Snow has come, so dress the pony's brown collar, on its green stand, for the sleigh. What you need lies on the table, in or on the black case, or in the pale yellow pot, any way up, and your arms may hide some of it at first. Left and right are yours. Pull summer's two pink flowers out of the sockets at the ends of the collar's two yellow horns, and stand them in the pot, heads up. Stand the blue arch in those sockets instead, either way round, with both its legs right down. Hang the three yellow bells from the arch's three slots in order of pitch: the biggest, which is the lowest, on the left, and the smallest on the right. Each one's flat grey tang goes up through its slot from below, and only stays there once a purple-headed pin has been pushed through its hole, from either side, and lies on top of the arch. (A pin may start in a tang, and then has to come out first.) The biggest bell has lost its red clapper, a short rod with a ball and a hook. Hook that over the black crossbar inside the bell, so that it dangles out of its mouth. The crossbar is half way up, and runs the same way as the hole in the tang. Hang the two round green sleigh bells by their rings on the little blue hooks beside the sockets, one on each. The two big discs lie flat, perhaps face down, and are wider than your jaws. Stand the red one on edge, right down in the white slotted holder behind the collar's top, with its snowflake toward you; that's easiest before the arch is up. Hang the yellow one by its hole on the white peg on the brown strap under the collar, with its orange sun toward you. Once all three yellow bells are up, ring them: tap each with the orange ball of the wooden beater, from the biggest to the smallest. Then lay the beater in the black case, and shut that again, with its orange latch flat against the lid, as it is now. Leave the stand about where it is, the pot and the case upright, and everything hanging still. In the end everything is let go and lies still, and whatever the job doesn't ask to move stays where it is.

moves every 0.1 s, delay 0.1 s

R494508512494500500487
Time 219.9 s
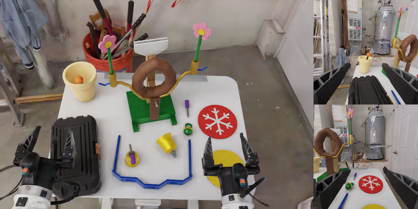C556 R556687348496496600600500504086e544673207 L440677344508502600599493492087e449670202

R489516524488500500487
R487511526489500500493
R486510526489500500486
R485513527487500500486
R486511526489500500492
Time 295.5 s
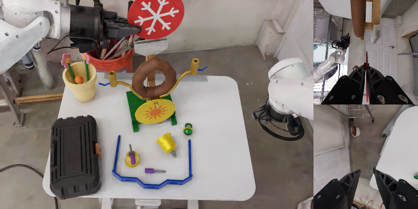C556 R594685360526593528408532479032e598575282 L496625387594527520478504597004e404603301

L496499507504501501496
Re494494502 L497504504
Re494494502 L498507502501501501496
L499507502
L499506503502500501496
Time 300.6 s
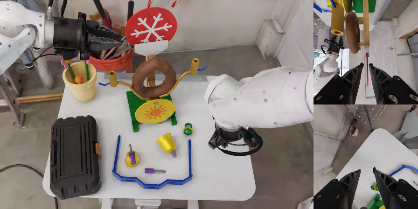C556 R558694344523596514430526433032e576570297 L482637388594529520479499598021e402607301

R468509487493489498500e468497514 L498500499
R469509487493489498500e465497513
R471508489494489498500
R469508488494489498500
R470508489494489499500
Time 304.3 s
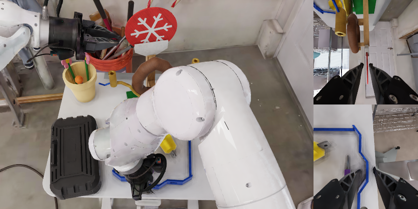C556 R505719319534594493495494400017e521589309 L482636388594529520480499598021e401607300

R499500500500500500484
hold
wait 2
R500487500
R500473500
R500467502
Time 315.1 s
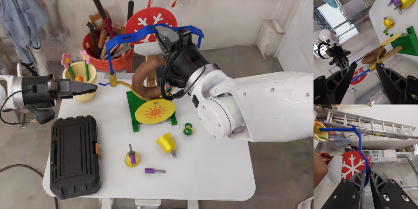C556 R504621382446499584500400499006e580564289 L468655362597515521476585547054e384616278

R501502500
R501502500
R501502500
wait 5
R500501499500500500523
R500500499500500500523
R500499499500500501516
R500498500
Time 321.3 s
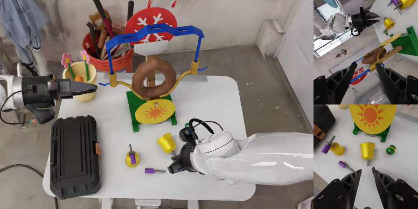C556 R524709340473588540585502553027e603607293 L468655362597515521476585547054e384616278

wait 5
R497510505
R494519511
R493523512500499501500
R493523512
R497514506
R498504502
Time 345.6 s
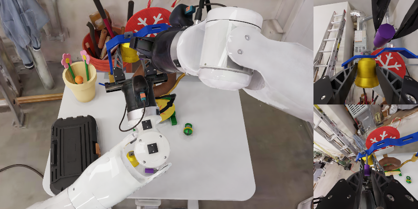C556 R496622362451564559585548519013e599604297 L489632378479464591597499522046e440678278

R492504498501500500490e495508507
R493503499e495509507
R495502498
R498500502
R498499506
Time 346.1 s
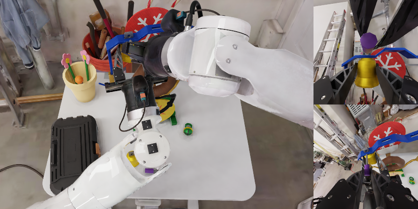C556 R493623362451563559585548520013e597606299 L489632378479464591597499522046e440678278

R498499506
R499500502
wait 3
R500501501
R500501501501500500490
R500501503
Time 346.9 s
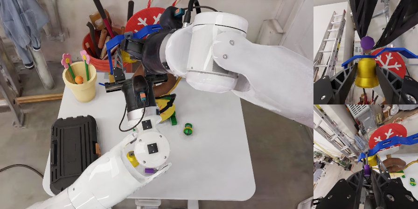C556 R492623363451563560585548520013e596606300 L489632378479464591597499522046e440678278

R499501504
R499500505
R499500505
R499500508
R499500509
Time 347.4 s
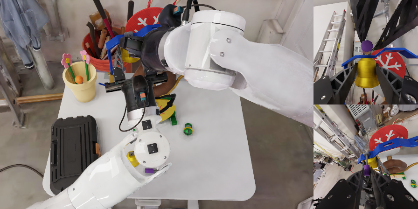C556 R492623366450563560585548520013e595607301 L489632378479464591597499523046e440678278

R499500508
R499500507e496507505
R499500507e495507505
R498499507
R499499507
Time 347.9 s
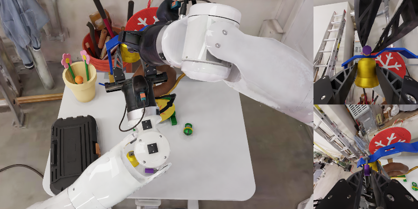C556 R491624370451563560585548520013e593608303 L489632378479464591597499523046e440678278

R499499505
R500500502
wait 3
R500501500 L500501500
R500503500 L500503500
R500502500 L500503500499500499514
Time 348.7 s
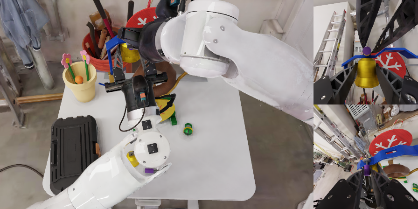C556 R490624371450563560585548520013e592608304 L489632378479464591597499522046e440678278

L500502500499500500511
L500501500500500500509
hold
hold
hold
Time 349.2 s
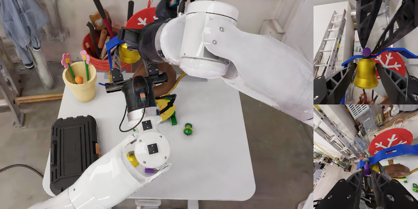C556 R490624371451563560585548520013e592609304 L489632378479464591597499522055e440678277

R500500500500500500514
R500500500500500500511
R500500500500500500508
hold
hold
hold
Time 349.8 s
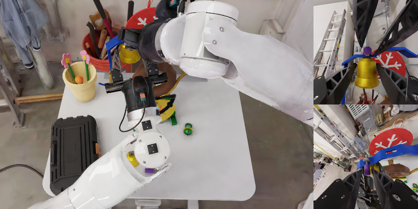C556 R490624371451563560585548520023e593608303 L489632378479464591597499523055e440678276

R505494494 L502505489
R510488488 L505509477
R512482486 L508511472
R511482485 L507510473
R506489491 L503515481495506503500e487507478
R502495498 L500519489490511506500e473504476
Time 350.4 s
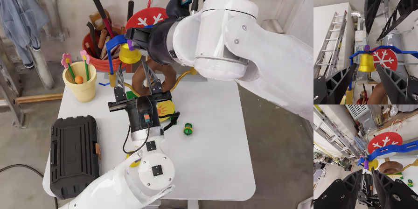C556 R495618365450563560585548520023e596607300 L492639366483466593598502519055e436680270

L495519491489512507496
L496517491490513506500
L496518491490513506494
L497517491490513507500
L497517491490513507500
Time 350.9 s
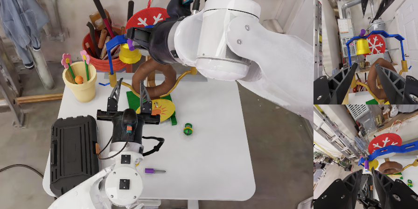C556 R495618365450563560585548520023e596606300 L490651362509486599599516493049e419677261

L496517491490512507500
L496517491490512507495
L497517491490513506495
L497517491490513507494
L497518491491513507500
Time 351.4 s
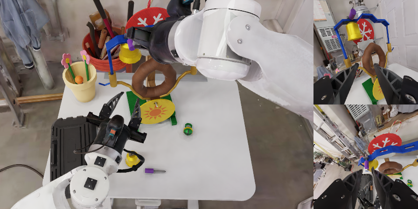C556 R496618365451563560585548520023e596606300 L489662357533509594591523466043e402668256

L497517491491513507500e478480494
L496518492490512507500e481481496
L496518492490512507495
L497518492490513507495
L496517493490513507494
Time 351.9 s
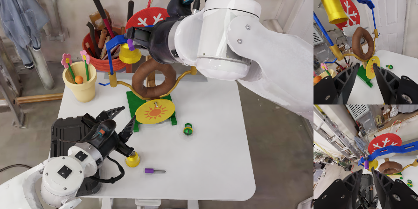C556 R496618365451563560585548520023e596606300 L488673352552532579576524440038e391657255

L495518493491512508500
L495518493491512508500
L496519493490512507500
L496520493490512507495
L496520493489513507495
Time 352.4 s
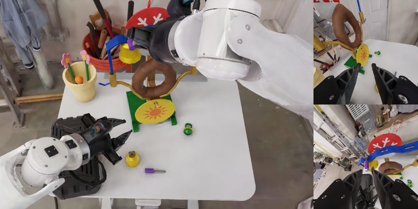C556 R496618365451563560585548520023e596606300 L487684346563553557556519420032e386649259

L495520493490513508494
L495520494490512508500
L498511496494507504500
L498508498496506503500
L498512494494508505500
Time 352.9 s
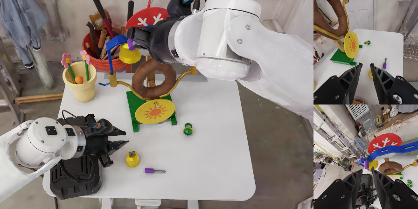C556 R496618365451563560585548520023e596606300 L485693342566567535538510408027e387646265

L498512496494507505500
L500506498496504502500
L499505499497503502495
L499506497497504502495
L500506497496505502500
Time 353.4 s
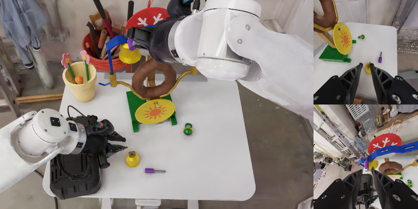C556 R496618365451563560585548520023e596606300 L484697341564573523530505405023e388646269

L500506497496505502500
L500506498497504502500
L499506498497504502500
L500503499498502502500
hold
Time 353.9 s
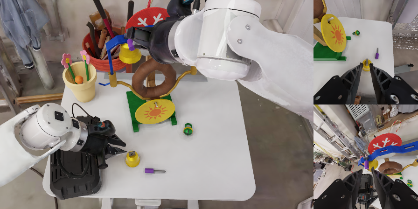C556 R496618365451563560585548520023e596606300 L484701339562577515523500403023e390646272

L502499499
hold
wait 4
L507508501500501500500
L513517502
L515521502500502499500
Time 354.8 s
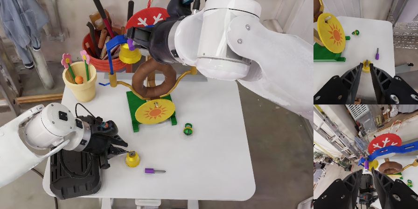C556 R496618365451563560585548520023e596606300 L487703340563577514522500402023e391648274

L514522502
L508514500
L502505499
L499500501499500501477
L499500500499500501477
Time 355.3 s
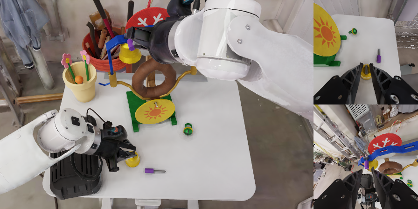C556 R496618365451563560585548520023e596606300 L491709340563577513520500402010e395651276

L500500500500500500490
L500501500500500500495
L499500500500500500495
L499500500500500500495
L499488500
L500475500
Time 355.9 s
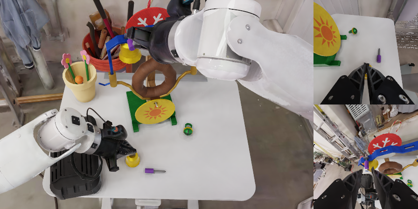C556 R496618365451563560585548520023e596606300 L490708340563577512521499402005e394651277

L501467502
L501467501
L501480501
L501492501
hold
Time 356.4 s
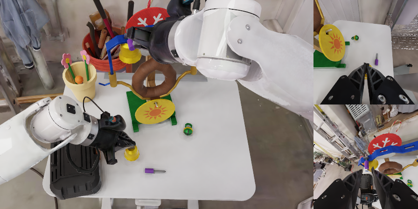C556 R496618365451563560585548520023e596607300 L490697340563577513520500402005e393648277

hold
R497514499506500497507 L497487508497497495495
R495527498513500494507 L494475517494494490495
R493531494509499494500 L492478519495494491495
R493531494509499494508 L492478518495494491495
R492532496513500494508 L492473520494493489495
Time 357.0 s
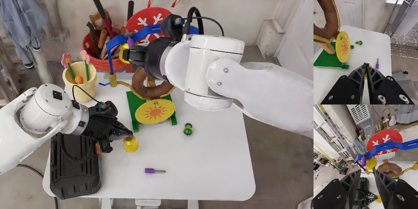C556 R494626366456554572589537527032e597611300 L488687346572568512527488404005e392647277

R492531493509499495500 L492478518496494491495
R492530492508498494508 L492478517495495492495
R493530494512499493507 L492474519493494490495
R493530493509499495500e495521503 L493476519496494491495
R493530491508498495507e496522501 L493477517495494491495
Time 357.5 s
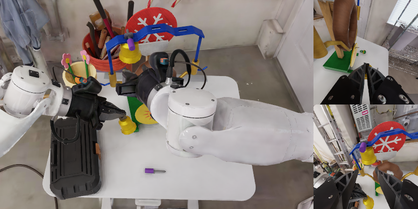C556 R491640364460542582592521534043e596618300 L484675355582556515534474410005e392646278

R494530492511498494507 L493473519493493489495
R494529491508497494500 L493477518495494491495e499494504
R495531489509496494500 L496489509499498496495e497492503
R495531488514496493500 L498499503
R495539482514495491500
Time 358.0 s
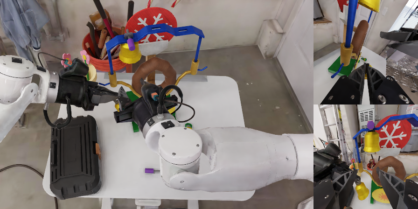C556 R490652361460524588591502541049e594627300 L482667361587547517536464414005e392645279

R496538482514494491500e499525492
R498526489507496495500e501517493
R500523490505497495500
R499517490510496495500 Le496493500
R499523489508496495500 Le496492500
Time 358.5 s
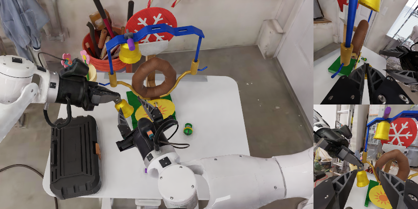C556 R489663355455509589587483546049e594635298 L482666361587547516536464414005e392645279

R499515493504498497500
R499512494503498497500
R498510494505497497500
R498512494504497498500e500509495
R498510494503498498500e500509495
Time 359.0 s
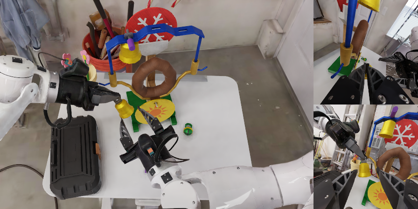C556 R488669352451503587584474548049e594638297 L482666361587547517536464414005e392643279

R500509496503499498500
R499508496503498498500 Le496493500
R499508495503498498500 Le496493500
R499506495503499499500
R499505497
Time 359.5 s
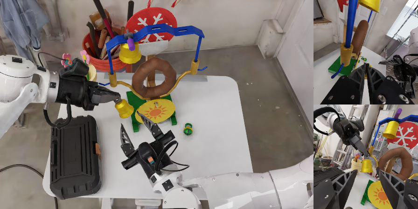C556 R489672350450499587582468547049e594640295 L482666361586547517536465414005e391642280

R498503498
R498501498
R499501498
hold
hold
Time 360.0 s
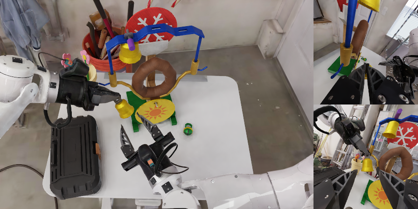C556 R488672350450499587582468547049e593641296 L482666361587547517536464414005e391641280

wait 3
R495500509
R492500517
R493498519
R494498516
R495498513
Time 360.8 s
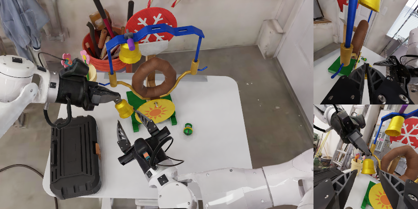C556 R485673356450500586582469548049e590641298 L482666361587547517536464414005e391641280

R496498510
R497498509501501500500
R497498508
R498499508
R498499508
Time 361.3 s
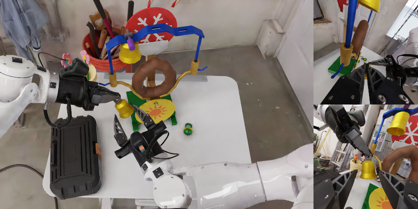C556 R483673360450499587582468547049e588642299 L482666361587547517536464414005e391641280

R498498507
R498498504e499504498
R499498502e500504498
R501500501500500500460
R501499502501500500460
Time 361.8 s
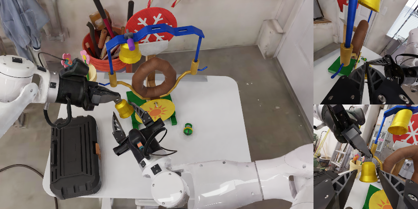C556 R483673361450499587582468547037e587642299 L481667361586547517536464414005e391641280

R500499500501500500464
R500500500500500500464
R499500500500500500464
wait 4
L500500500500500500517
L500500500500500500517
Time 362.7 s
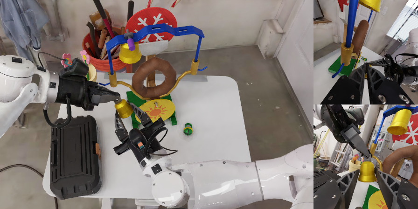C556 R482673361450498587582468547037e588642299 L482666361587547517536464414009e391641280

L500500500500500500513
hold
hold
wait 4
L487493497
L474486495
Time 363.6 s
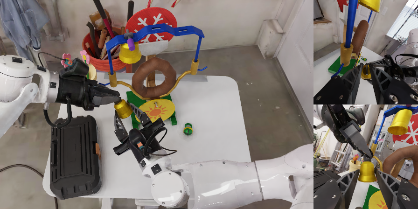C556 R482673361450498587582468547037e588642299 L480665360587547516536464414021e390641279

L476488498
R505486496500501501490 L491495500
R508472492501501502490
R508466491
R508466491501500502490
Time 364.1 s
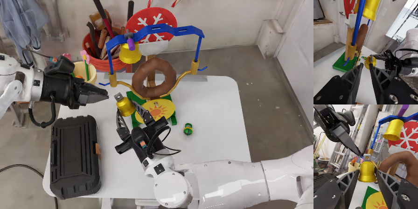C556 R485665359451497587583469546037e591640298 L474663359587547517536464414021e387638276

R509465491501501503490
R507471493501501503490e511497490
R507477497502501503490e509500491 L506512493502503503500
R509480499502501504490 L512525486504506507500
R509479500502502505490 L515531481504508508500
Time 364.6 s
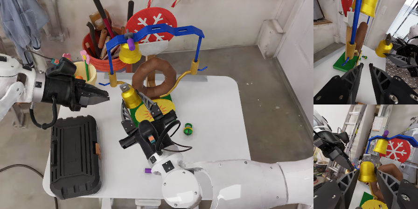C556 R490651357453493588586473543037e597637294 L476667357585551515534469411021e388638276

R506484500502501504490 L510520488502505505500
R506487503503502504490 L510520488502505505500
R510486507504503505490 L512527485504507507500
R511486508504503507490 L516530481504508508500
R509491506503502505490 L510520487502505505500
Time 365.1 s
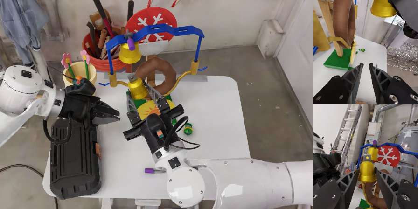C556 R495643359459484590590479538037e598636293 L482680350579561509527479406021e389640278

R509494509503503505490 L510520488503505505500
R512492513504504507490 L512527486504506507500
R513492515505505508490 L516530481504508508500
R509495510504503506490e497511497 L510520487503505505500
R507496510503503506490e497513497 L510519488503505505500
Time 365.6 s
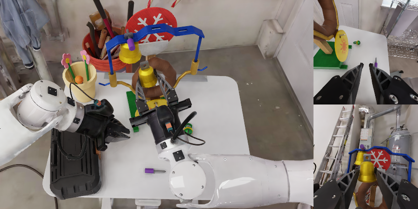C556 R500640365466473590594487531037e597638293 L488691344573568505519487403021e392643280

R511495514504504507490 L512527486504507507500
R512493516505505508490 L516529481504508508500
R509496511503503505490 L510519488503505505500
R504496511502502504490 L510519488503505505500
R503494513503502504490e494509500 L510524488504506507500
